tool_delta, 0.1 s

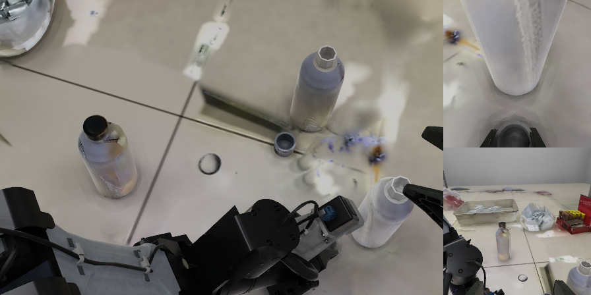R 181 500 215, -91 0 42, 42 1 91, 58. L 124 734 206, 74 59 32, 41 -2 -91, 26. Camera 751, 0 91 42, 100 0 0

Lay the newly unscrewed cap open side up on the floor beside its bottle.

R500500500500500500501 L498503501501499500474
